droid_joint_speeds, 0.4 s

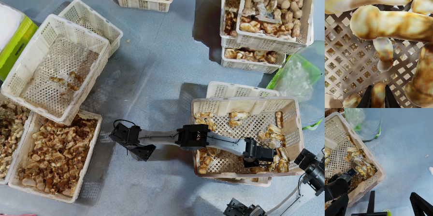R joints -13 77 98 -84 -5 -11, 279 -362 679, 46 -2 -89, -3 -100 1, 94. L joints -65 149 125 -53 -3 -15, 243 -183 349, 15 -17 -97, -76 -65 0, 20. Camera -241 -17 2209, 24 16 -96, 56 -83 0

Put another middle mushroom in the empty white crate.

[0.00, 0.00, 0.00, 0.00, 0.00, 0.00, 0.00, 0.03, -0.13, 0.24, -0.38, 0.01, 0.00, 0.82]
